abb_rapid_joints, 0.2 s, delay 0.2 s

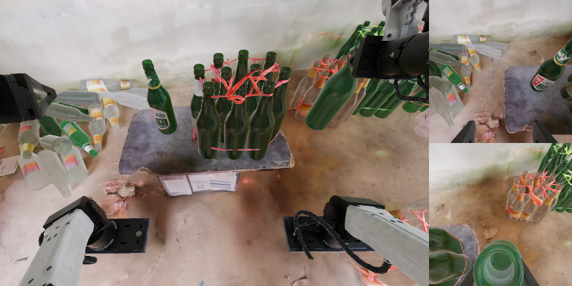R joints -7 54 62 -45 0 0, 290 -316 295, 80 -9 -59, -11 -99 0, 32. L joints 37 39 66 -68 28 22, 187 323 315, 81 3 -58, 4 -100 0, 56. Camera -82 -10 543, 56 2 -83, -1 -100 -3
T_ROB_R: MoveAbsJ [-7.2,53.6,62.5,-45.1,-0.4,-0.4], vmax, fine, tool0;
T_ROB_R: g_MoveTo 32.4;
T_ROB_L: MoveAbsJ [37.3,39.2,66.2,-68.0,27.9,21.9], vmax, fine, tool0;
T_ROB_L: g_MoveTo 56.1;

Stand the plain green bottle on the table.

T_ROB_R: MoveAbsJ [2.3,45.0,59.7,-56.3,-2.7,-2.2], vmax, fine, tool0;
T_ROB_R: g_MoveTo 0.0;
